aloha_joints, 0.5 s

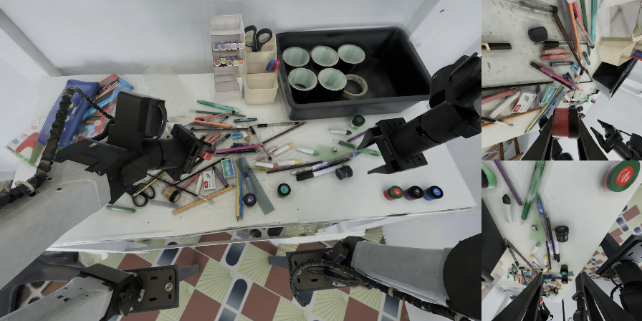R joints -30 84 66 -76 -12 50, 214 -314 124, 5 22 -98, -99 -15 -8, 55. L joints -22 76 41 -19 24 -73, 276 47 100, 35 -58 -74, 56 -50 66, 30. Camera 47 -2 564, 39 -7 -92, -10 -99 3
[-0.380, 1.319, 0.712, -0.332, 0.415, -1.282, 0.32, -0.527, 1.467, 1.149, -1.324, -0.216, 0.874, 0.59]

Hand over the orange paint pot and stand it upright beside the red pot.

[-0.511, 1.414, 0.414, 0.711, 0.683, -1.359, 0.24, -0.068, 1.611, 1.392, -1.470, -0.433, 1.289, 0.60]
